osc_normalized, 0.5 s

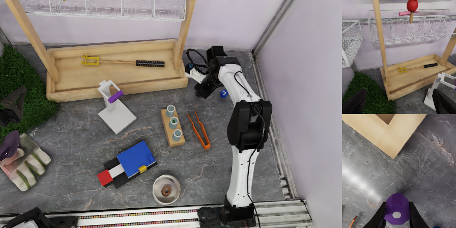R 496 -260 37, 15 14 -98, 71 -70 1, 30. L 326 333 346, 95 -25 -17, -25 -97 -1, 90. Camera 5 -6 865, 42 -13 -90, -6 -99 11

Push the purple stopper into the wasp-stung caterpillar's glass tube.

[-0.360, 0.211, 0.389, 0.009, -0.007, 0.319, 0.48, 0.000, 0.000, 0.000, 0.000, 0.000, 0.000, -1.00]
